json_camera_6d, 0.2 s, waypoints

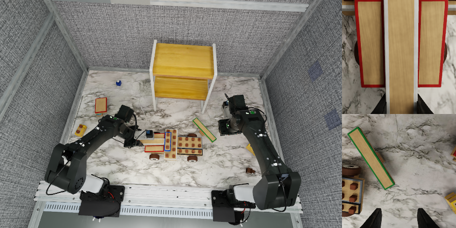R 254 73 901, -6 25 97, 99 -10 9, 46. L -146 140 951, 47 45 76, -4 87 -49, 31. Camera 981, 2 -48 -88
{"right": {"position": [0.254, 0.073, 0.901], "rotation": [-0.119, -0.964, 0.238, 0.991, -0.101, 0.087], "gripper": 0.046}, "left": {"position": [-0.146, 0.140, 0.951], "rotation": [0.883, -0.199, -0.426, -0.038, 0.873, -0.487], "gripper": 0.031}}

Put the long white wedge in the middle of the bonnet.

{"right": {"position": [0.254, 0.073, 0.901], "rotation": [-0.119, -0.964, 0.238, 0.991, -0.101, 0.087], "gripper": 0.046}, "left": {"position": [-0.148, 0.143, 0.959], "rotation": [0.891, -0.202, -0.406, -0.037, 0.859, -0.510], "gripper": 0.000}}
